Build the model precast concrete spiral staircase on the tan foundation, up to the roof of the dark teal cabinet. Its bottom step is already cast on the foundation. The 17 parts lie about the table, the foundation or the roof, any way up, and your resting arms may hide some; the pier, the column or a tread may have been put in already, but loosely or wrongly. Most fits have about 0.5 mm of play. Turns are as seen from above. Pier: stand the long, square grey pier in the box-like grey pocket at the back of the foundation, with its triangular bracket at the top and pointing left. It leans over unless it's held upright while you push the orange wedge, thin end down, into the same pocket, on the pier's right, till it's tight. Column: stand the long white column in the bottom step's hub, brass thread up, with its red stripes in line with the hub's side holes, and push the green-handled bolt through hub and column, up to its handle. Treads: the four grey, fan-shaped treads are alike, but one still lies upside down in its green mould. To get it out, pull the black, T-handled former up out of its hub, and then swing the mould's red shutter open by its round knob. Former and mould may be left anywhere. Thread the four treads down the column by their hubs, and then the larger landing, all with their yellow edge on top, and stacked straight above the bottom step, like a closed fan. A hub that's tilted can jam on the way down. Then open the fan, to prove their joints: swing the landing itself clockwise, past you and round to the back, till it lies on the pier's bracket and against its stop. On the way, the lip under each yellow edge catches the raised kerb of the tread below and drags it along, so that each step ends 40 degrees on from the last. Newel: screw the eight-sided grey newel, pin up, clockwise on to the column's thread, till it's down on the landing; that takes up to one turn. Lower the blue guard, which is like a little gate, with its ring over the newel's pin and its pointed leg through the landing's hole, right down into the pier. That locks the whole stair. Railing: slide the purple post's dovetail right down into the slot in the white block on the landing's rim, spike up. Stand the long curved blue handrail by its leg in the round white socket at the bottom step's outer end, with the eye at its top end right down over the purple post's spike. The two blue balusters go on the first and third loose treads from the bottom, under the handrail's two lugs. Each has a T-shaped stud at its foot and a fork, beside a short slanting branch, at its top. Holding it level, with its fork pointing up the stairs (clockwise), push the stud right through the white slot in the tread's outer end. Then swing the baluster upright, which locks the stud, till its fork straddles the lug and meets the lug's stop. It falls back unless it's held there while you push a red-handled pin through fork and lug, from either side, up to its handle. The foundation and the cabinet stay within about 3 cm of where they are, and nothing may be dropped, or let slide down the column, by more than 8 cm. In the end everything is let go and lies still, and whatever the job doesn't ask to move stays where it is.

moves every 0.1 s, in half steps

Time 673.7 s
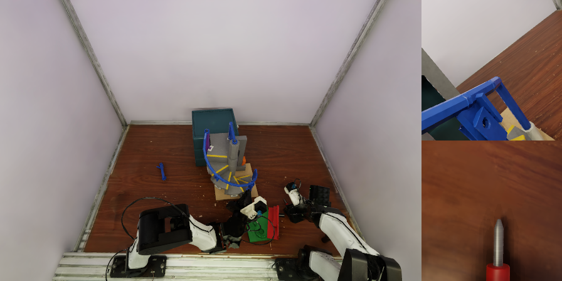C550 R585718335483587546594501533038 L536681341541499591579550465000

R503500512 L498492504
R506496513 L499494503
R505496511 L498494504
R505496511 L498492504
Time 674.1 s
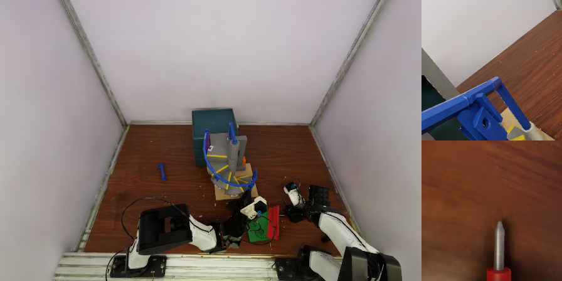C550 R585718336483587546594501533038 L536681341541499591579550465000

R504496510 L498492504
R502498508 L499492503
R501498506 L498494504
L499494503
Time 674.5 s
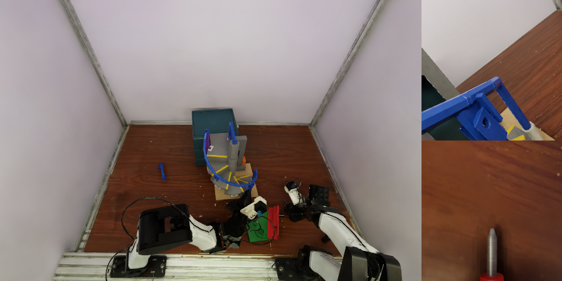C550 R585718337484586548595500532038 L536681341541499591579550465000

L499492503
L498492504
L498492504
R500500500498500501462 L498494504
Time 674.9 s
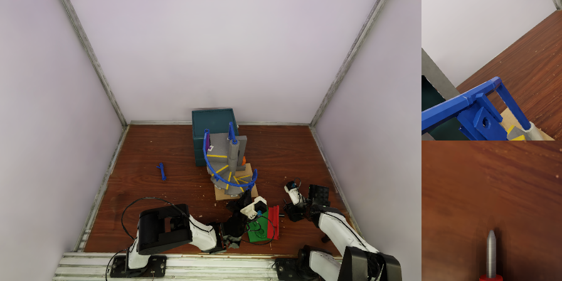C550 R585718337484586548595500532027 L536681341541499591579550465000

R500500500498500501462 L499494503
R500500500500500500485 L498494504
R500500500500500500491 L499492503
R500500500500500500491 L498492504
R500500500500500500491 L499494503
L498494504
L499492503
L499494503
L498494504
L498492504
L498492504
L498494504
L499494503
R496488490495498503491 L499492503
R495476480490498504491 L499492503
